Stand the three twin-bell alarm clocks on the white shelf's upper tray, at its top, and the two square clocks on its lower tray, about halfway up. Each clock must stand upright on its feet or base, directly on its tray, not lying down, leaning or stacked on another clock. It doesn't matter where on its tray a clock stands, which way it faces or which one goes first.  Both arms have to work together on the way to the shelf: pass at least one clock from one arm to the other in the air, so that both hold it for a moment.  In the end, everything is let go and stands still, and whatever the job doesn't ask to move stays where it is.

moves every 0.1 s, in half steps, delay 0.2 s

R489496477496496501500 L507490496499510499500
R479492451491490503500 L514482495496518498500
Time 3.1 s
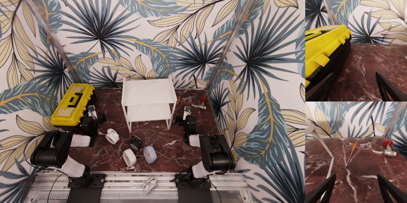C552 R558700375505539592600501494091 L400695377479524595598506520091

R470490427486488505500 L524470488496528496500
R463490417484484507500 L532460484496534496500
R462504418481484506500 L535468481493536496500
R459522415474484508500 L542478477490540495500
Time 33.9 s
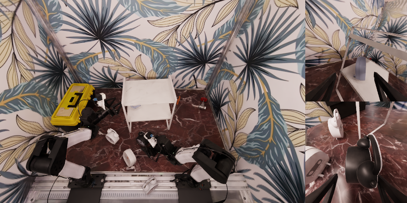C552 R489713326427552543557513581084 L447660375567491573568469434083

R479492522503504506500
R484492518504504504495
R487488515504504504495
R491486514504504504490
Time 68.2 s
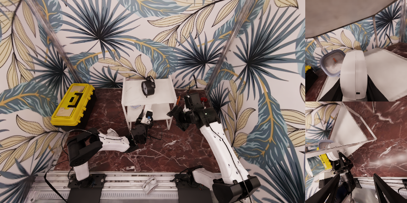C552 R527657339458581541565559452073 L490672363512500599594531489039

L500502500500500500520
hold
L497494500
L497494500
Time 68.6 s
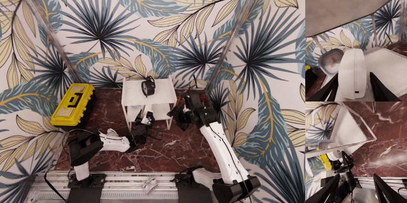C552 R527657339458581541565559452073 L491673363512501599594532488065

L497494500
L499494499
L500494500
L499494501
L500494500
L499494499
L500496500
L499496501
L500496500
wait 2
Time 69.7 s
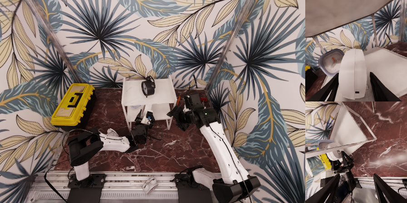C552 R527657339458581541565559452073 L491673363512501599594532488065

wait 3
L502492479
L503486459
L498478436
L495468415500502500500
L491472437
R488504490504492499500 L482462448499506499500
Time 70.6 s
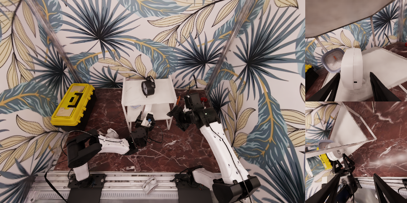C552 R527657339458581541565559452073 L491671357513501599594531488065

R477508478509486497500 L475458455496510498500
R475510476510486496500 L475462455494512500500
R472506479517484495505 L473450459493518496500
R468506483521484494505 L471452466492524497500
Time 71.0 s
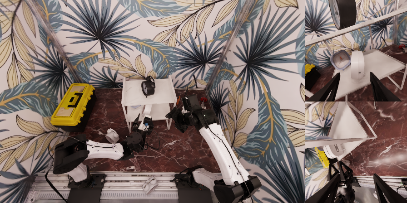C552 R524659335456581539569558456073 L488661348516499599595527485065

R462510483524480494500 L469454469489530500500
R475504493520488495500 L482474478490524501500
R473504503521488497500 L484478480489528502500
R466506504523484495500 L482484481487530504500
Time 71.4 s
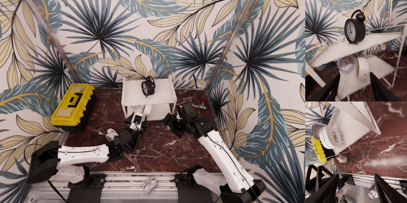C552 R518662330454580539575559469077 L481648343526497596595518475065

R455512498524480494500 L473468476487536501500
R465504503521484497500 L478474479489528500500
R464500509524484497506 L482474478489530500500
R460502513526484495506 L487474477487534501500
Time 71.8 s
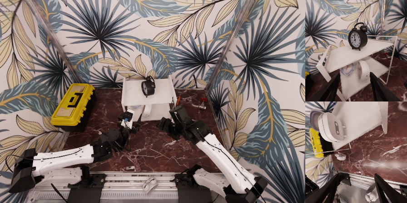C552 R513665327453579540579558479077 L476641341536499593592515465065

R447508508527478494500 L478454474487538498500
R460504510521484497500 L482454475492532494500
R458506517521484497500 L484452468490532493500
R453512520523482495500 L486462467487536495500
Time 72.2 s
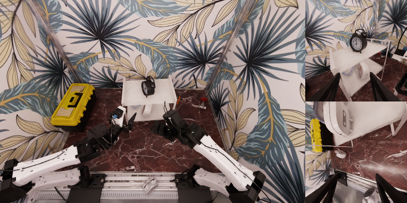C552 R506667326450576541582557494082 L469631338548499588587510452065

R440518515524476491500 L476454465486538497500
R454514515520482495500 L481460468490530495500
R448512518523480495500 L484458460489534494500
R440514518526476495500 L485466457486536497500
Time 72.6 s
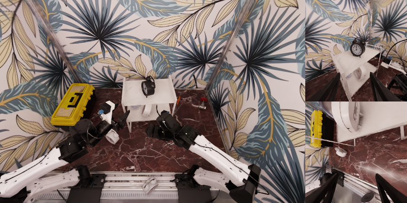C552 R499670326449575541584554505082 L465624336557499582582506443065

R436516513524474494500 L483468461486534497500
R426524514529472493500 L491476464490526495500
R423524517531470493500 L507494469492522500500
R434516517528474495500 L513510482491514503500
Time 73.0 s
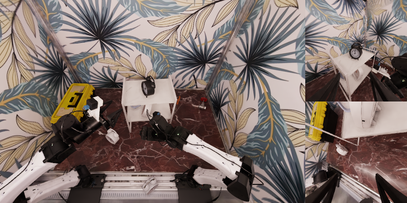C552 R491673326446574540584550519082 L460616333566499575575501434065

R430518519528472495500 L510508490493510501500
R426518520530470497500 L507504493496506501500
R433516516527474497500 L506500495497504500500
R429522514528470498500 L503498497
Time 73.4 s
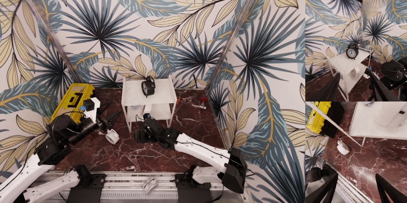C552 R481678326444573540582544536082 L460616330570500571571500430065

R424522516531468498500 L501496499
R434518515527472500500 L500496497
R427524513527470497500
R422522513530466500500
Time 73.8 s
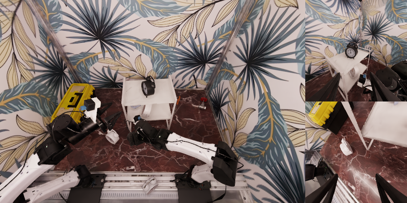C552 R472683327440571538577537553082 L460616329571501570570499429065

R429514512525470501500
R427510513527470502500
R429498514525470507500
R426494514525472507500
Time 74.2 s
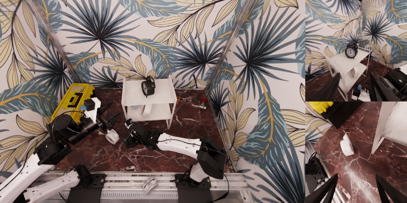C552 R463692327439571536570526567082 L460616329571501570570499429065

R436492510521476508500
R443490509518478508500
R450488508517480509500
R452488510515482508500
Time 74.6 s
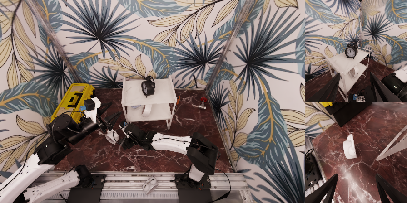C552 R457695328436569535562519576082 L460616329571501570570499429065

R454490507512484508500
R457490504511486506500
R460492504510486507500
R462492506510486507500
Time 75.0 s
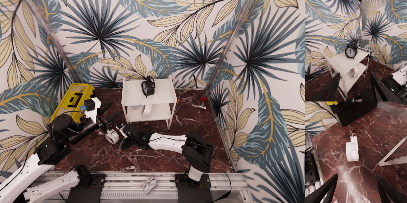C552 R453696329435568534558516580082 L460616329571501570570499429065

R463492507510488507500
R467488506508490506500
R472486505507492507500
R474484505505494509500
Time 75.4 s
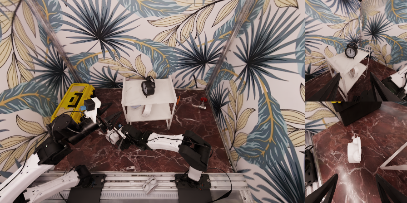C552 R451697329434567533555514583082 L460616329571501570570499429065

R477486505504494507500
R479488503504494507500
R479488503504496507500
R481490504503496506500
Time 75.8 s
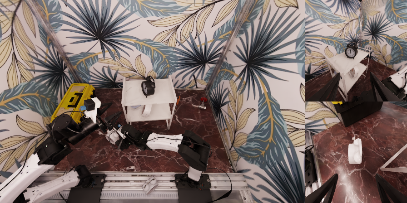C552 R450697329433566533554513583082 L460616329571501570570499429065

R487492504
R493494501
hold
hold
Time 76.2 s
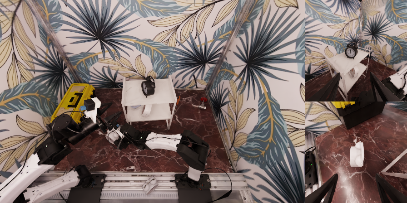C552 R448695329431564533552513584082 L460616329571501570570499429065

hold
R487520507
R471536513
R458552520
R457554518
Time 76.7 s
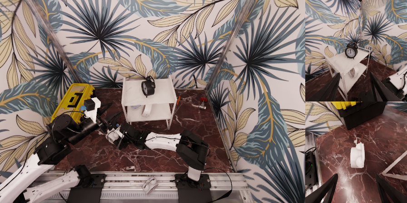C552 R446696330430564532552513585082 L460616329571501570570499429065

R465536516
R468522513
R471514513503500506500
R473514512
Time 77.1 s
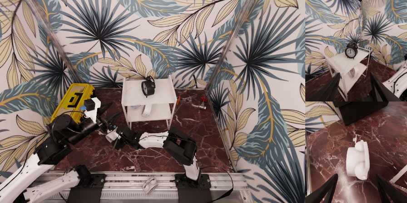C552 R440706333432566532552513585082 L460616329571501570570499429065

R478518509
R483516505
R489510502
R489510502
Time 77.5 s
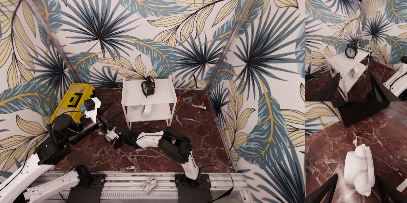C552 R437709334431564532552513585082 L460616329571501570570499429065

R489510502
R489514502
R493512501500502500496
R497508500
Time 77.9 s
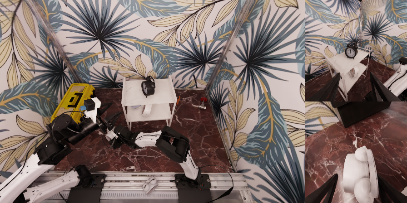C552 R435710335430564532551513585082 L460616329571501570570499429065

R499504499500502500491
R501502499500502500493
R501502499499502499491
R503502500499502499494
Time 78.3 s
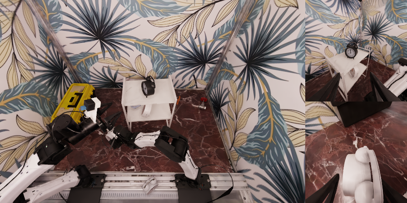C552 R434711335430564532551513585073 L460616329571501570570499429065

R504502499499502499490
R504502499499500499493
R504500499499500499491
R504502499499500499494
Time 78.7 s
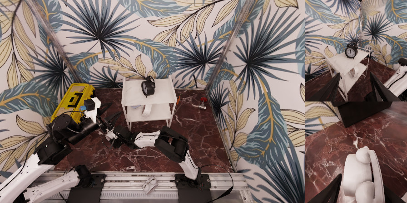C552 R434711335430563532551513585063 L460616329571501570570499429065

R504502499499500499490
R504500499499500499493
R504500499499500499469
R504500499500500500472
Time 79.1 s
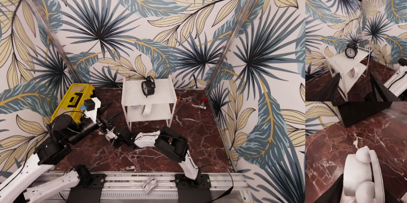C552 R434711335430564532551513585052 L460616329571501570570499429065

R503498500500500500482
R503498500500500500482
R503498500500500500482
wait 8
R503480500
R503464500
R508434500
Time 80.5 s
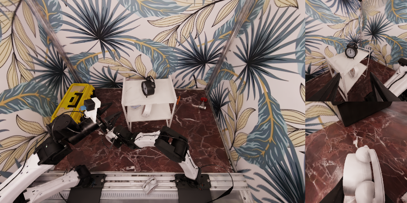C552 R434711335430564532551513585042 L460616329571501570570499429065

R510406502
R501406507504500507490
R507394510504500510490
R517392512504500510490
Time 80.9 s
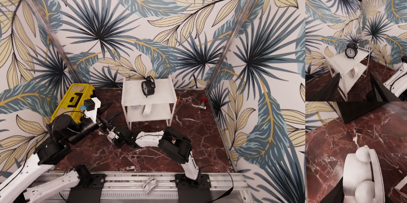C552 R438707333434568530552513585042 L460616329571501570570499429065

R528394509504498507490
R534388507504498510490
R537390501505494509490
R540396496504492507490
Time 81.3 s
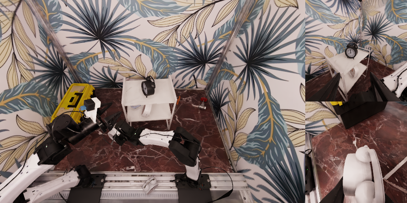C552 R443696333433568531553513584042 L460616329571501570570499429065

R527424494503492506490
R530428494501492504490
R533426494503492503490
R543412493503492503490
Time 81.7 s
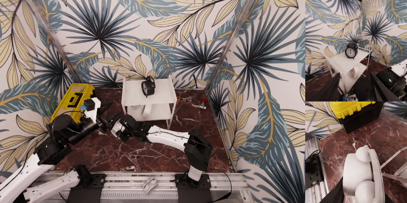C552 R451683333432567530552514584042 L460616329571501570570499429065

R528414498504494507490
R527404500505494509490
R528406498505492509490
R540404496504492507490
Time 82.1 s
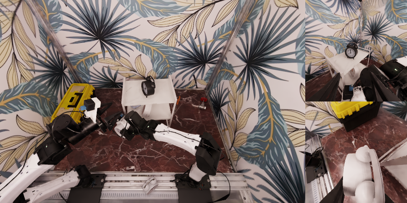C552 R458675332433569529552515584042 L460616329571501570570499429065

R530416500504494507490
R531410498504494507490
R533410497505492506490
R543406496504492504490
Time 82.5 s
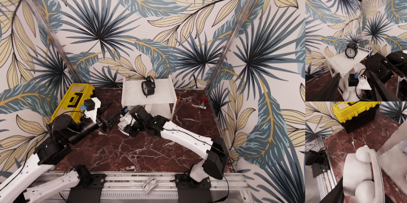C552 R465666332433569529552515584042 L460616329571501570570499429065

R533418497505494506490
R534416498504494507490 L507514490496502501500
R537416498503494506490 L513526479493504504500
R544408500503494506490 L518540472490504507500
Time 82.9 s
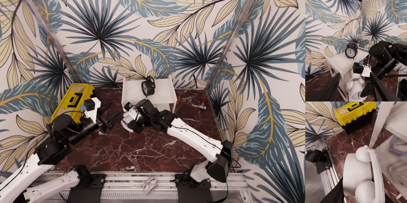C552 R472656333433569529552515584042 L461616329571501570570499429065

R534422498505496506490 L509544483488500508500
R537422496505496506490 L509566481484498512509
R541422497504496504490 L514582474480498516509
R547412503504496504490 L521598461477500519505
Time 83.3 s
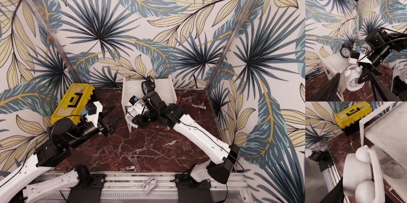C552 R479647334434569530553515583042 L464617324575501567567498425067

R534428504504496504490 L512582478481496518500
R534438501503496503490 L506582480482492519506
R538446503500496500490 L508588473482492519506
R545436510501498501490 L514600459481496521500
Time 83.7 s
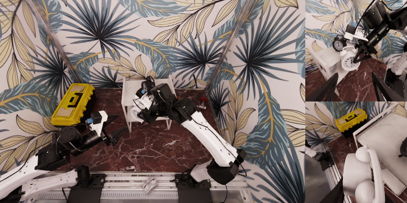C552 R487635335434567533555515582042 L467624317577509563563495423075

R531450512 L505584476484494518500
R531458510501498501490 L501580480484490518500
R535462514500500500490 L502582473484492518500
R545450521501504501490 L511596457484496521500
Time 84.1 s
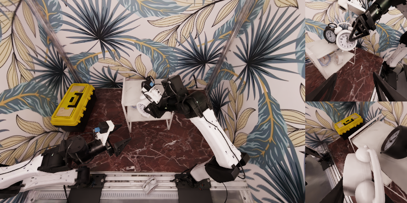C552 R495626337434566536558514580042 L471634309578518560561493421079

R532460520 L505584473487494521500
R533466518503504503490 L504584477487492521505
R539470524503506503490 L504584472488492519505
R548462537504510504490 L509596456487496521500
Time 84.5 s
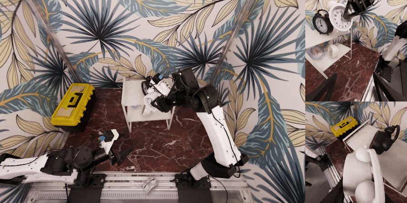C552 R503619340437566541563513576042 L473642302579525556560491420080

R533470532506506503490 L502582470491494519500
R527478532506506503490 L501580475491492519500
R530484535504510504490 L500580470491492519500
R542476551508516506490 L503590456489496521500
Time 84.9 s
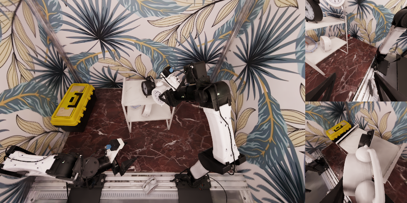C552 R513613345441564548570512570042 L476652294578534553559489420083

R531478545508512506490 L498578472494494520500
R518488549505512506490 L495578474494492520500
R512498554504516504490 L495578469494492517500
R517500569503522506490 L497586456492494518500
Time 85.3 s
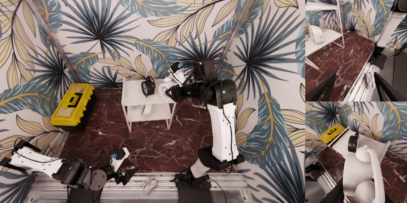C552 R520612350446563555577511563042 L479660286577541548557488419083

R513498564504520504490 L494574473497494517500
R502510569503518503490 L492574477497492517500
R489518570501516501490 L491572473495492515500
R486528576501518501490 L496584457495494518500
